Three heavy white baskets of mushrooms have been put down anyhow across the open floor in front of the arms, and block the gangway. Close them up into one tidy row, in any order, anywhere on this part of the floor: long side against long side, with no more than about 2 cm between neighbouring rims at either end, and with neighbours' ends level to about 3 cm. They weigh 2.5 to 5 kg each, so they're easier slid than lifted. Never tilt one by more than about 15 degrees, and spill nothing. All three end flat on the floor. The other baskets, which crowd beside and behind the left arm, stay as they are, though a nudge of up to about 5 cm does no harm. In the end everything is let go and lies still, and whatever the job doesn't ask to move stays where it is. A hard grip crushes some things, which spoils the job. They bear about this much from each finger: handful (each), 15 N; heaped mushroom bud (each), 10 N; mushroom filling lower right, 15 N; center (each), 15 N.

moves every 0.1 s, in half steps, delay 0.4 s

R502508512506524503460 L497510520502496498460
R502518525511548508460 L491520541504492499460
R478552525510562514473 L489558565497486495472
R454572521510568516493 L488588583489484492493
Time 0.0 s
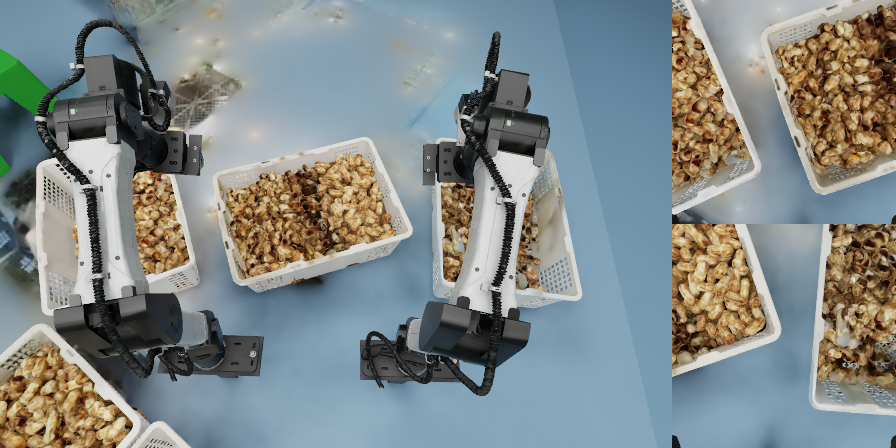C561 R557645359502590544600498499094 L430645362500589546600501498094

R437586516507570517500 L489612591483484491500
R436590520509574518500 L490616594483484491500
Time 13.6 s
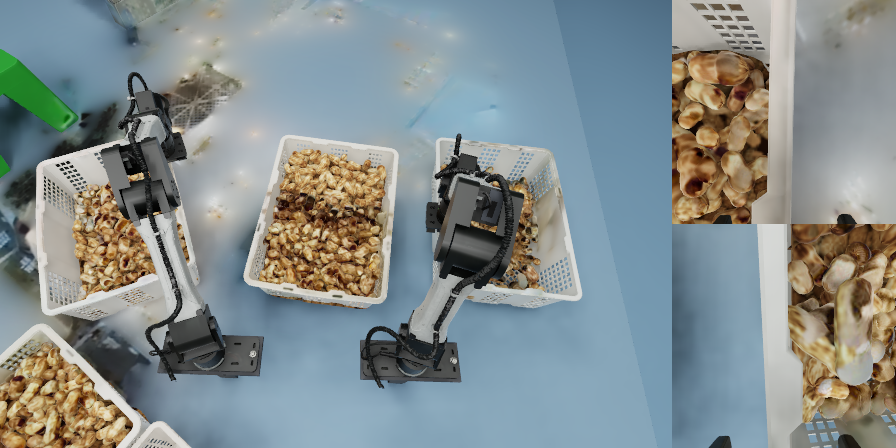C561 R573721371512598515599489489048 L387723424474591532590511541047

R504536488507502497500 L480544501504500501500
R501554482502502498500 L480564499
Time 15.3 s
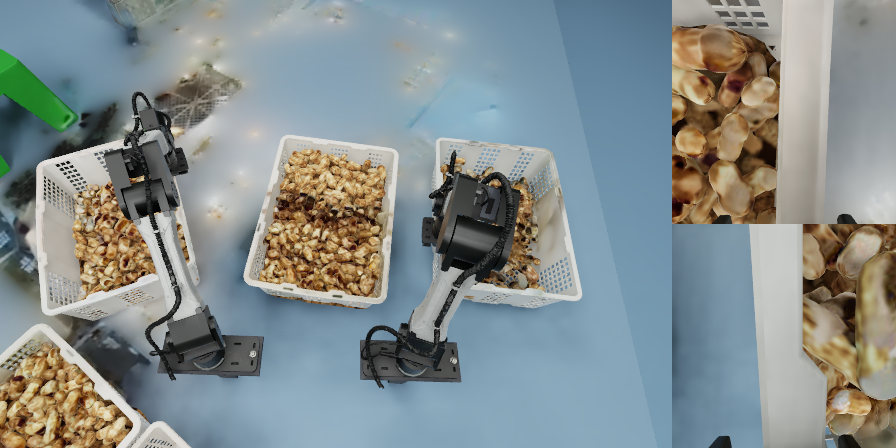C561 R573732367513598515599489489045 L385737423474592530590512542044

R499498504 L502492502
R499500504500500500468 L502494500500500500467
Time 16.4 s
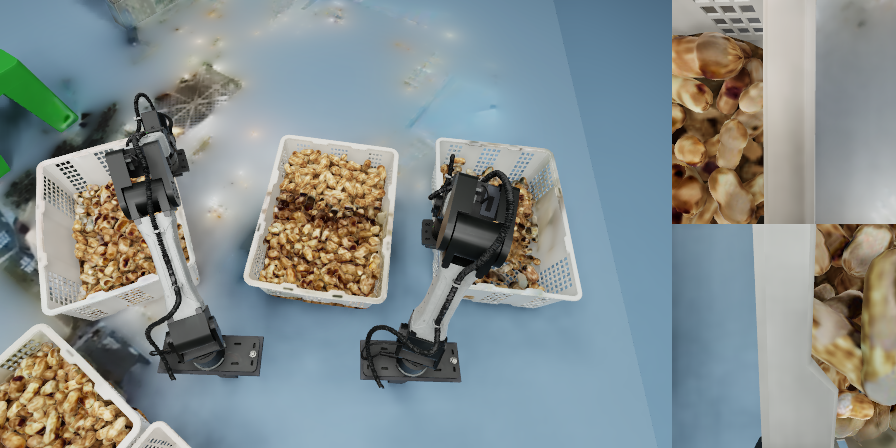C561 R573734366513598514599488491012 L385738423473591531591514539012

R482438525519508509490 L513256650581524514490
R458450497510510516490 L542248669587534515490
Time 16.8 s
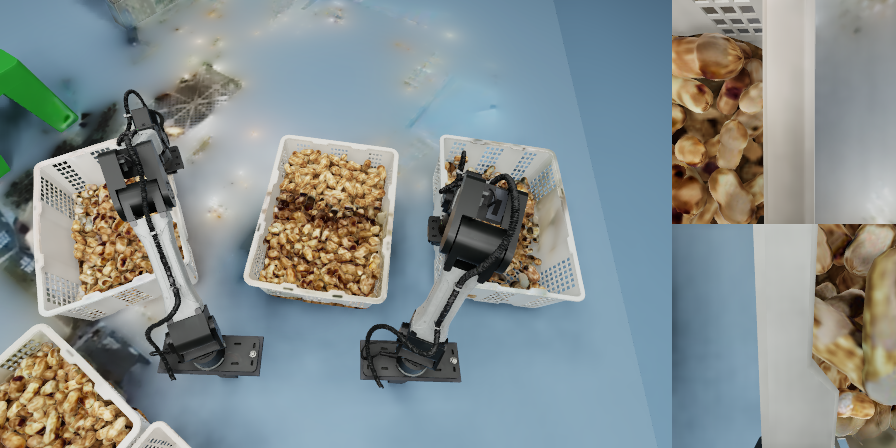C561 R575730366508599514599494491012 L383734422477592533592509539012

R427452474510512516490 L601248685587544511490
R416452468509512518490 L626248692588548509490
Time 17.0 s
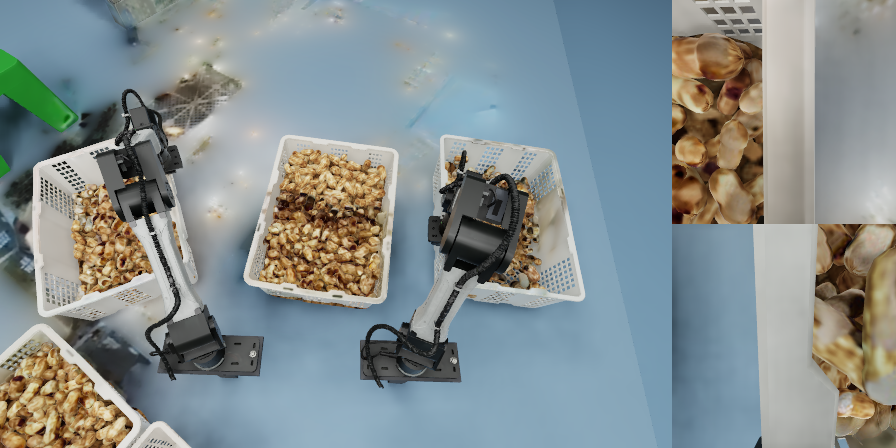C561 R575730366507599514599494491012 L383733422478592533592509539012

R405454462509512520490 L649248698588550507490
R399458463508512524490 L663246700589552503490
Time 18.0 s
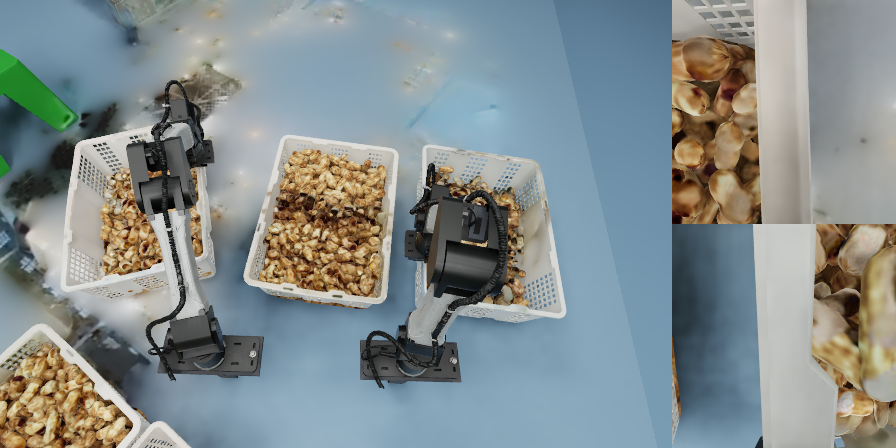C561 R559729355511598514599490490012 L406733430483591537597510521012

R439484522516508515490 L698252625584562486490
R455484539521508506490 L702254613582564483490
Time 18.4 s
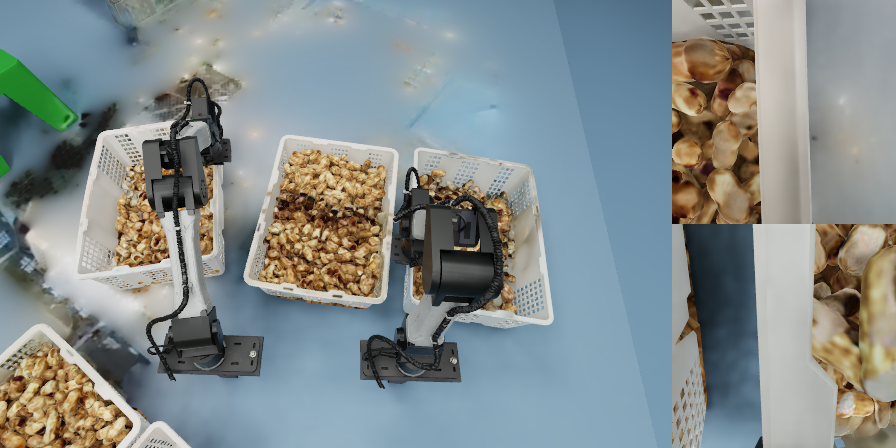C561 R551730353512598514599490487012 L419733432486591538599510513012

R494494548521506495489 L687274580577566478490
R496506526513508496489 L678282575575564478490
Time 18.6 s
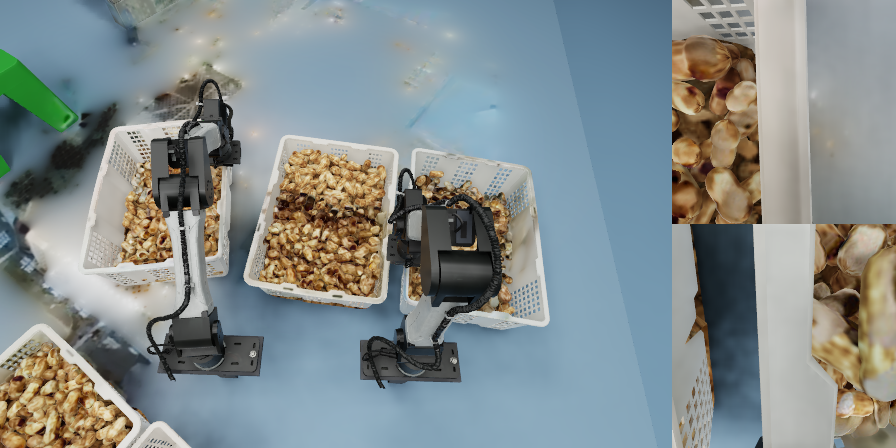C561 R549730353513598514599489487012 L426734431487592538599511507012

R492514499502506502489 L663292582574558480490
R489516480495506505490 L649300592574552480490
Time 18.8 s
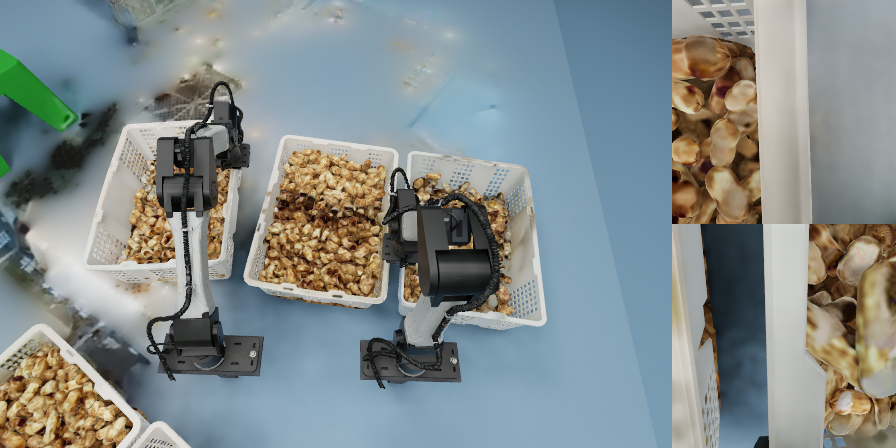C561 R547730355514597518598488487013 L433734429490592538599511501012

R495520471491506507507 L625332602570538483490
R503528460485506508500 L606360605565528489490
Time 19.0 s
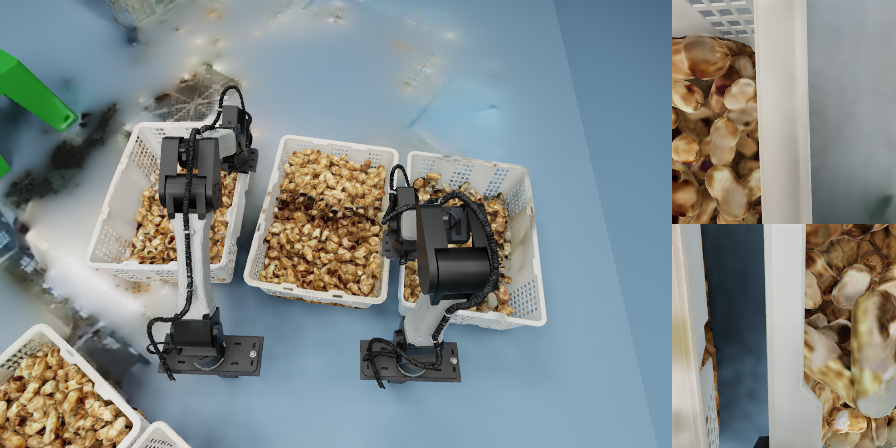C561 R548730358516596521598487487013 L439734425492592538599510494012

R500522462487506508515 L588372604561518490490
R498516463487504508514 L570380601558510494490
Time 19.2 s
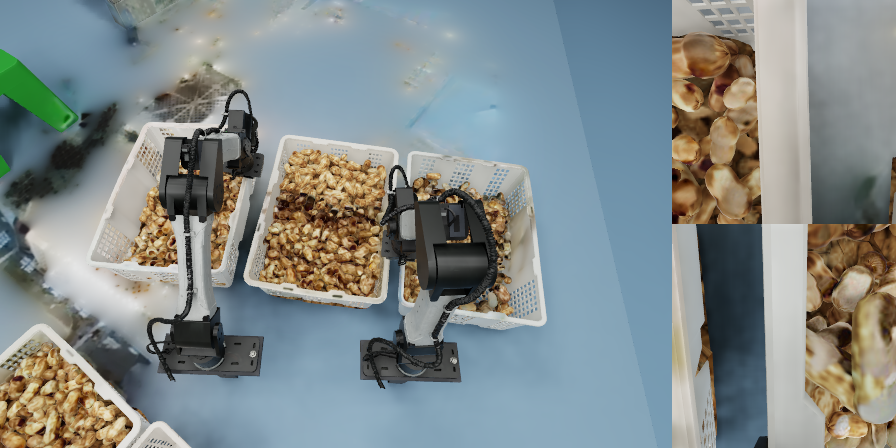C561 R548731358517596521598486487013 L442734422494592538599511490012

R491476468489504506509 L557400595550508492490
R482434477493502505500 L545422585542506491490
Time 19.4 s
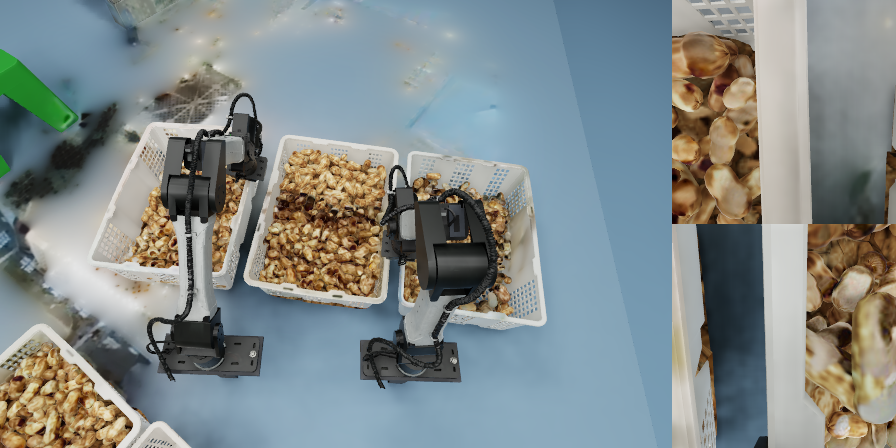C561 R548731358517596521598486487013 L444735420493592538599512488012

R479404478493502505500 L541442568532506489490
R481388483495502505500 L541464547522506490490
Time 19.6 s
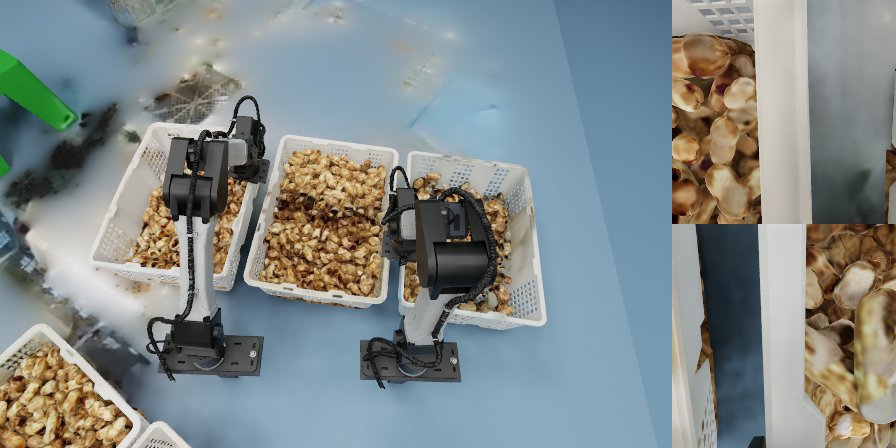C561 R548732357516597519598487486022 L445736420492592539598514488012

R478420488486500510540 L522484526512500490507
R477456490477496514540 L501504504504496490500
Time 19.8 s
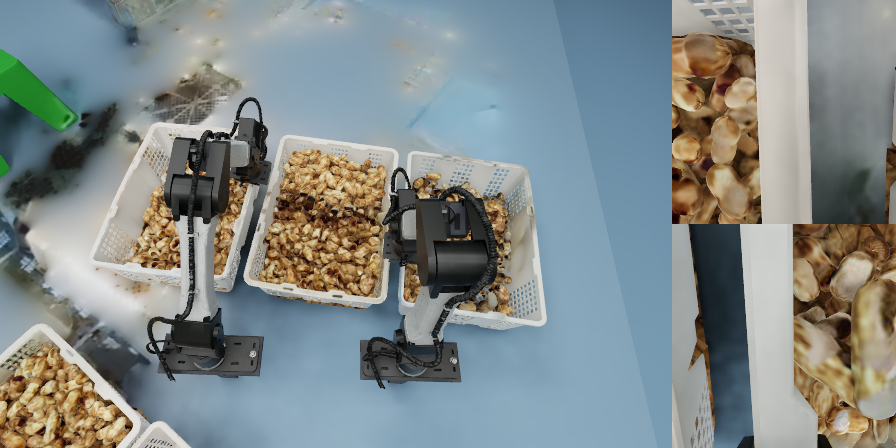C561 R549731356516597517598487486026 L446737419491592539598515487012

R479488531475498518535 L505494509504498488514
R483508566474498520515 L510484512506500489514
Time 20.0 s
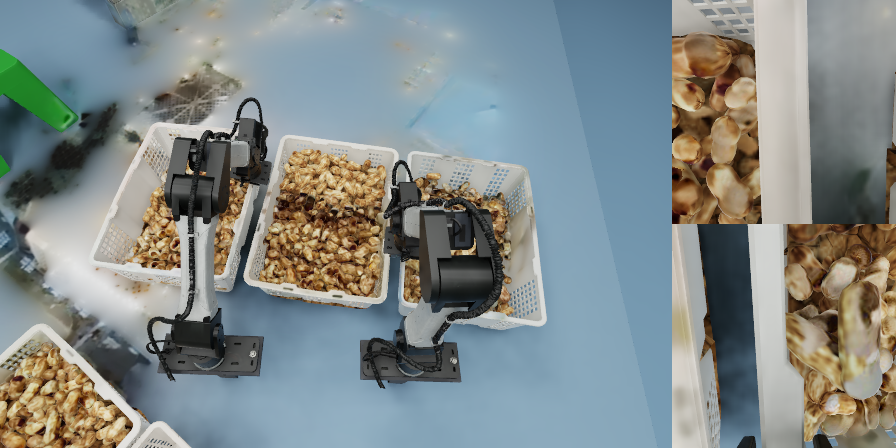C561 R548723358516597520598487485026 L446737419491592539598515487012

R488520581481500519507 L518444513506500491509
R493524578485500518500 L518408511505498495500
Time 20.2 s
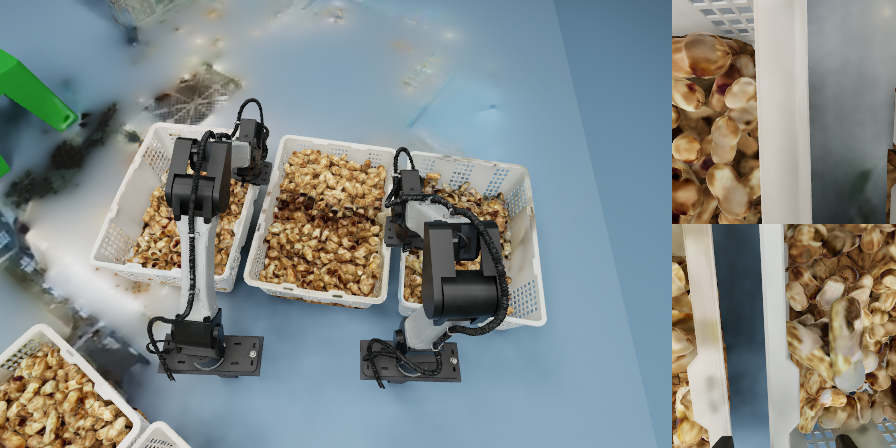C561 R548716360515597521598488485055 L446737419490592539598516487012

R491524541486498514500 L517380507503498494500
R489526514486498512500 L511362506503496496500
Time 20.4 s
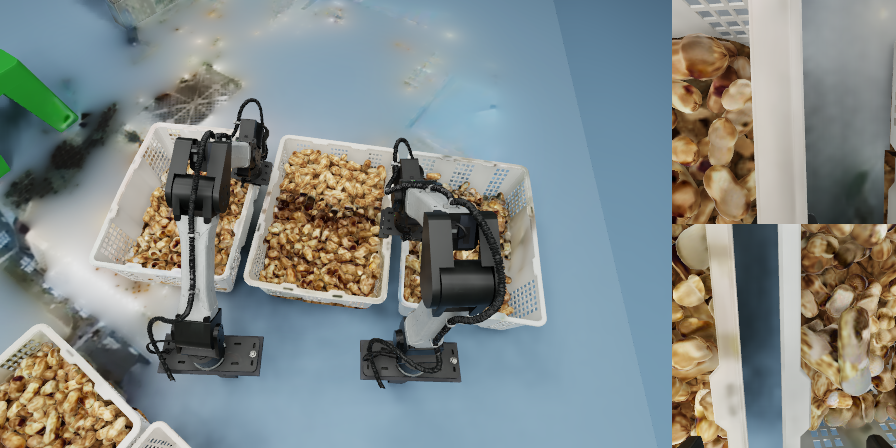C561 R546715366511598517599491486076 L447737419492592539598514487020

R488516488486498510500 L516392466485496493540
R489508480488498508500 L518434418465496492540
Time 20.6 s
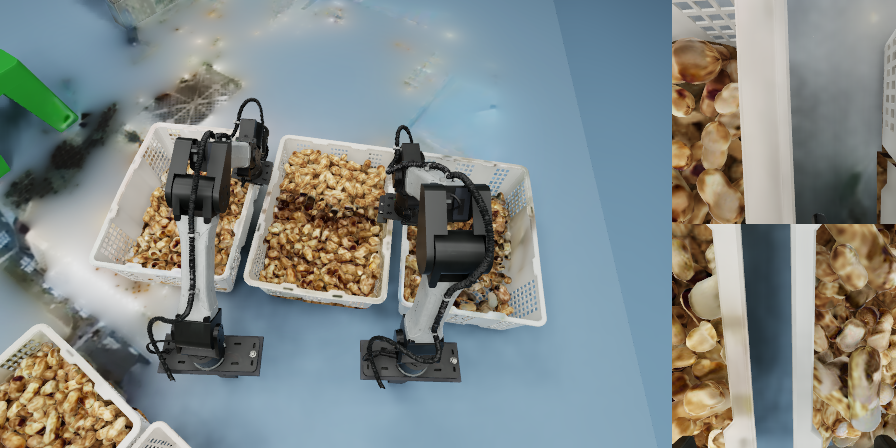C561 R547717375508599514599494485079 L447737419493592539598513486025

R491500482491498507500 L521474378451496490537
R491498482491498507500 L522490358445496491516
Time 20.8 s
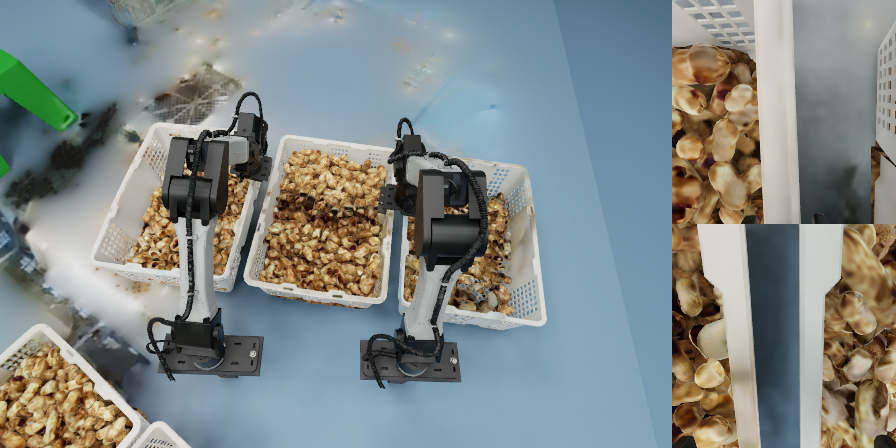C561 R547719381506599513599496485080 L448729420494591540598513486025

R491498482491498507500 L521500366451496492508
R491498482491500507500 L517506373455496492500
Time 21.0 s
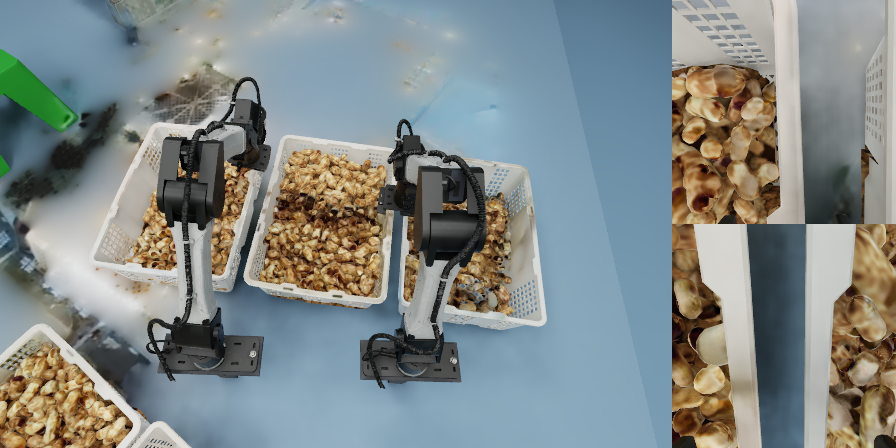C561 R547721381505599512599497485080 L448721420494591541598512486053

R492498485491500505500 L514514403464496494500
R496500487493500503500 L510514427470496495500
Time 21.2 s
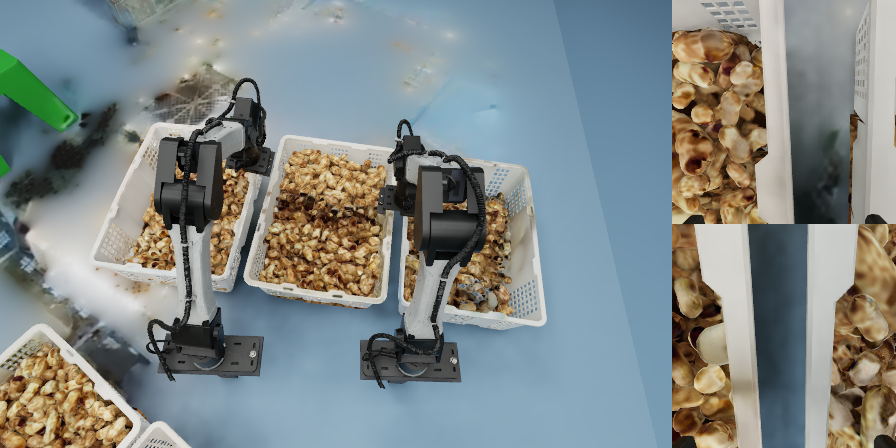C561 R546721381504599512599497486080 L449720413496595531598509485075

R497500491 L508504453480496497500
R499502494 L508496465484494497500
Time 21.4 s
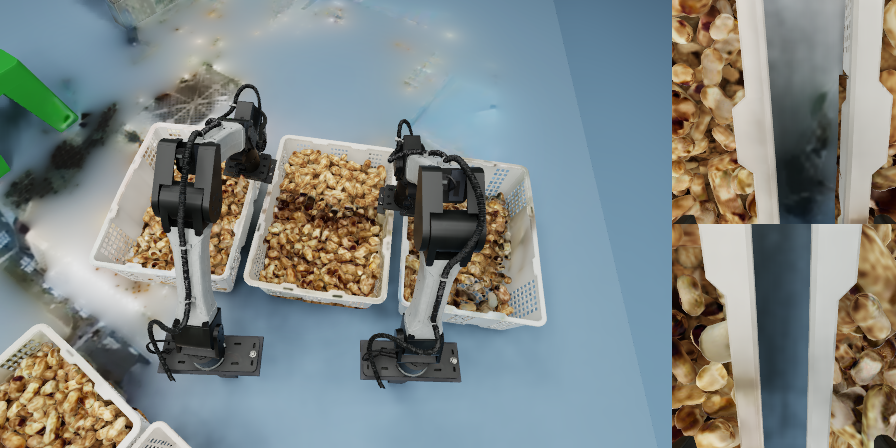C561 R546721381503599511599498486080 L450720405497598521599506484079

L507496469486494498500
L505496470488496498500
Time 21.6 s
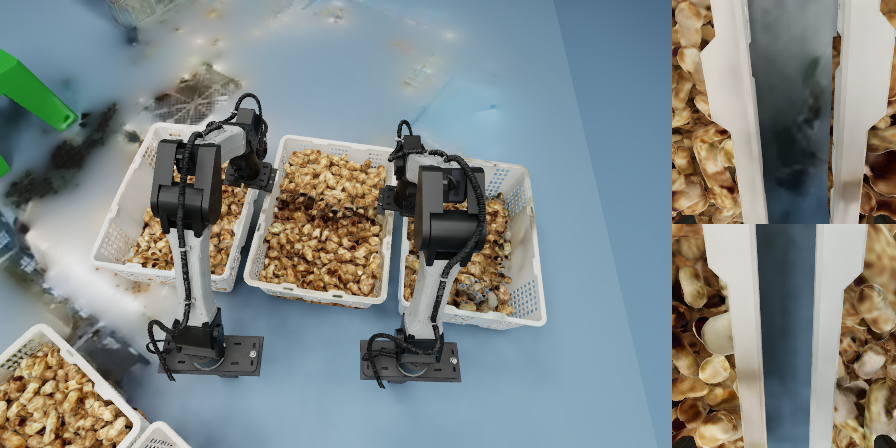C561 R546721380502600509599499486080 L451722399498599514599504484079

L507496473488496498500
L507496473488496498500
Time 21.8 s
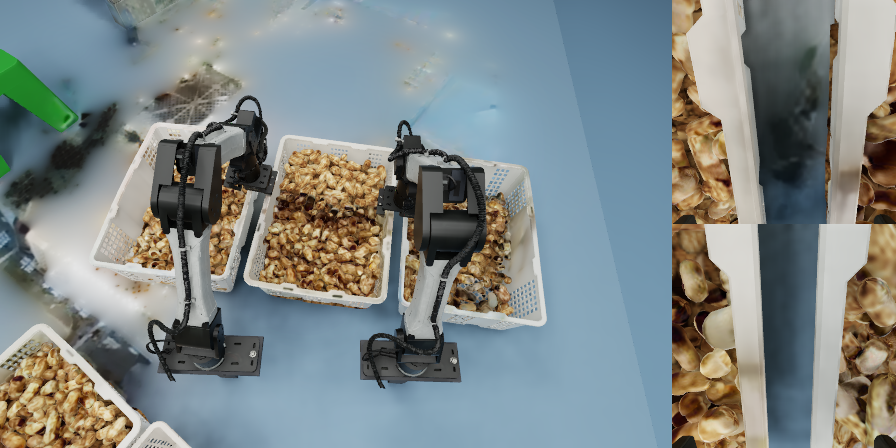C561 R545721379502600508599500486080 L451722398499599512599503484079

L504496474490496498500
L503494482492498499500
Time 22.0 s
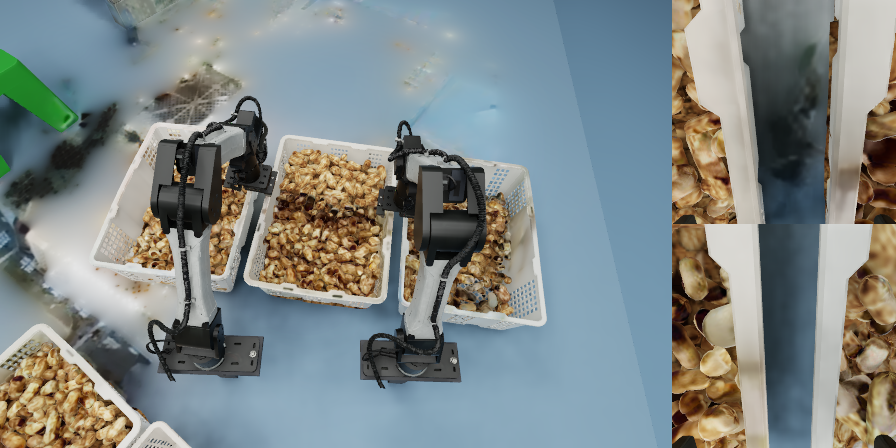C561 R545721379501600507599500486080 L451723397499599512599503484079

L502494490
L501494494
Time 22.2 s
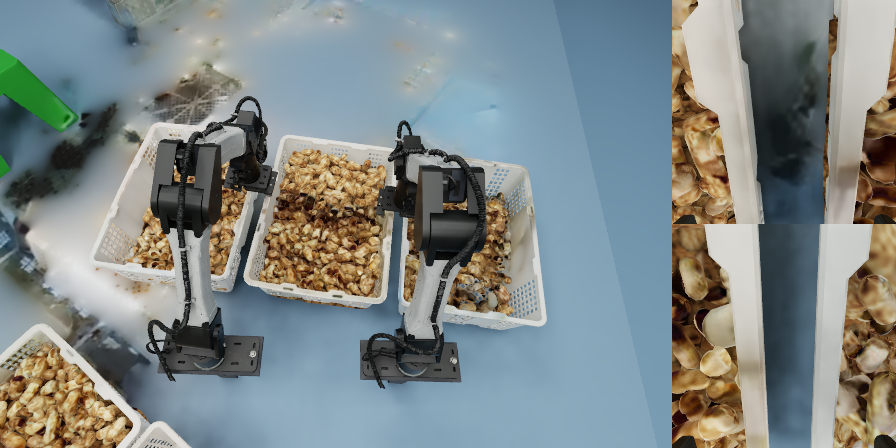C561 R545721379501600507599500486080 L451723397499599510599502484079

L500494502
L499494504
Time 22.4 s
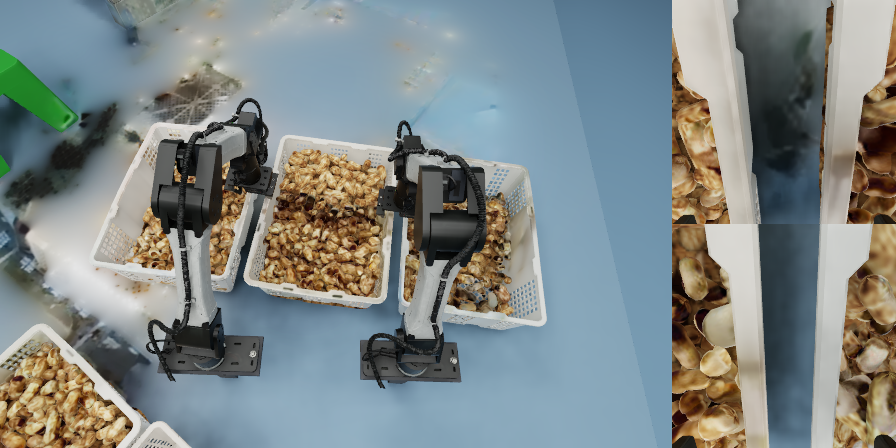C561 R545721379501600507599500486080 L452723395500600508599502485079

L501494506
L501494506
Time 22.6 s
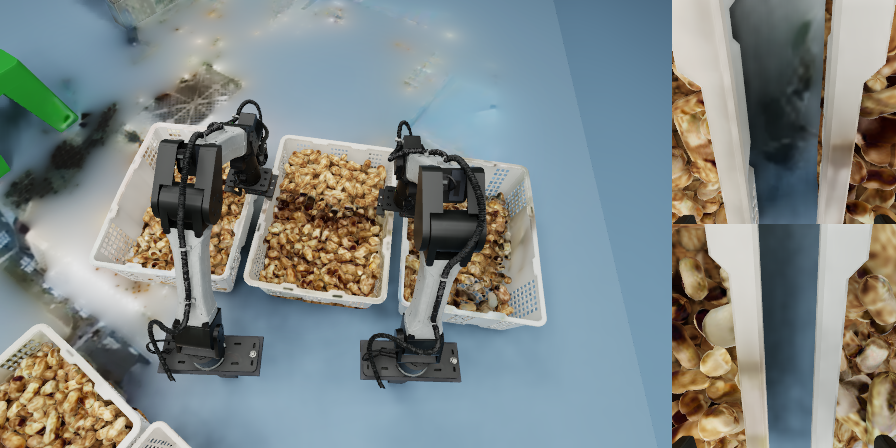C561 R545721379501600507599500486080 L452723394500600506599501486079

L499496504
L499498504
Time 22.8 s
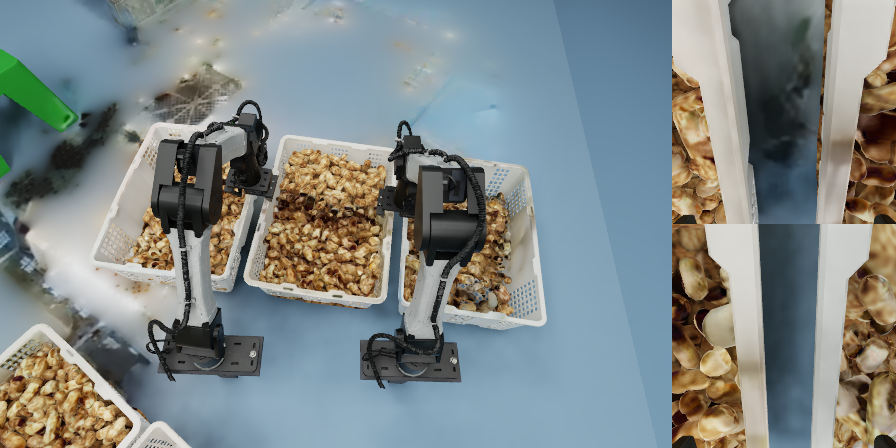C561 R545721379501600507599500486080 L452723393500600505599501486079

L499498504
hold
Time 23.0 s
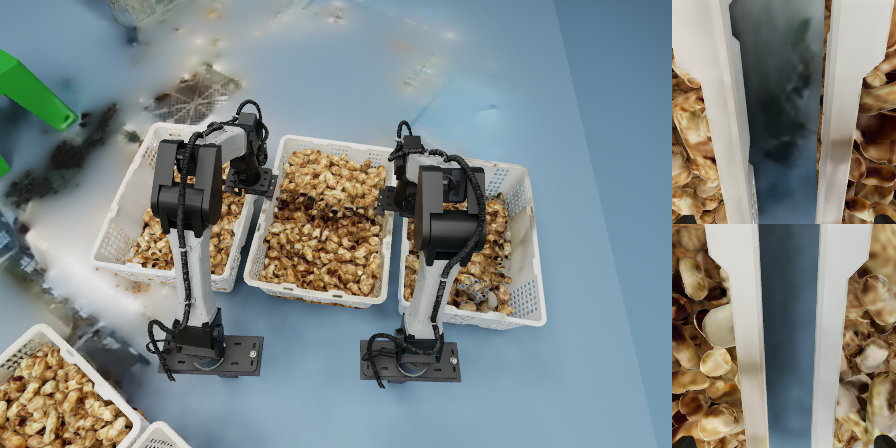C561 R545721379501600507599500486080 L452722393500600505599501486079

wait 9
R502518511502500498505 L499516508503500494513
R503536519504500499505 L498534514502500490513
R504552513 L498548510502500490507
R501556508 L497564504497502491500
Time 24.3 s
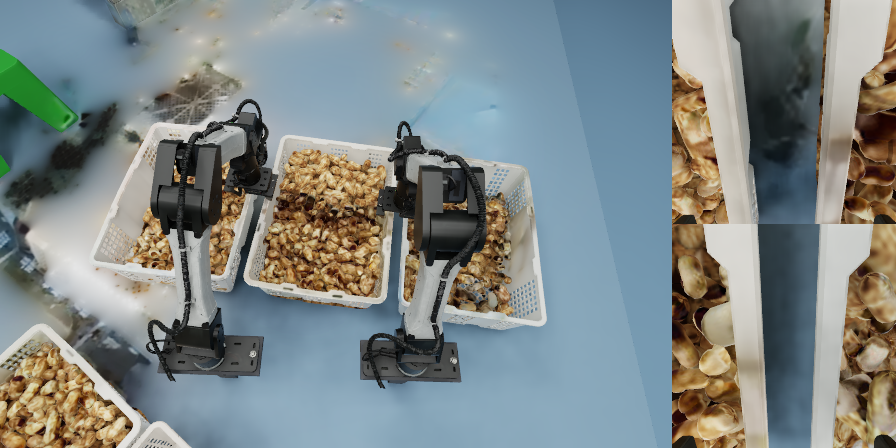C561 R545721379501600507599500486080 L452722393500600506599501486079

R501548504502500500500 L495576491492502497500
R501540506502500500500 L493584479488502498500
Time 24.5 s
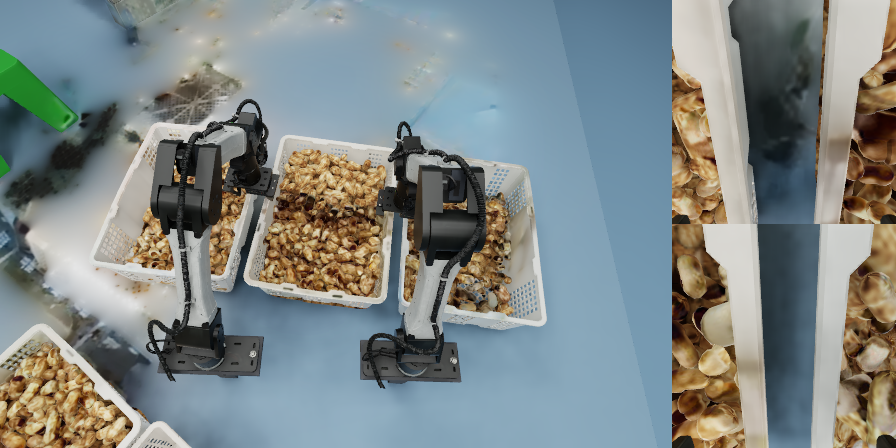C561 R545722379501600507599500486083 L452722394501600506599500486088

R500520512 L493570479488502500500
R501502516506500501500 L494552487492500501500
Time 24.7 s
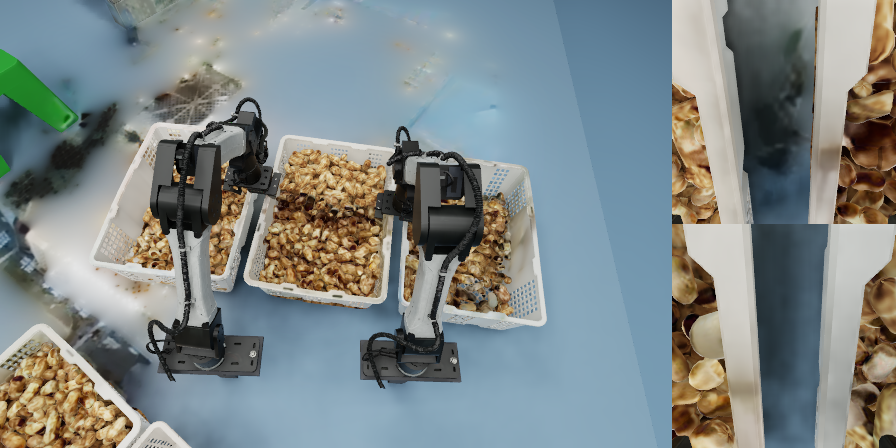C561 R545727379501600506599499486084 L453722395503600508599498485091

R501494516506500501477 L495542493494500499477
R501494516506500501477 L493540493494500499477
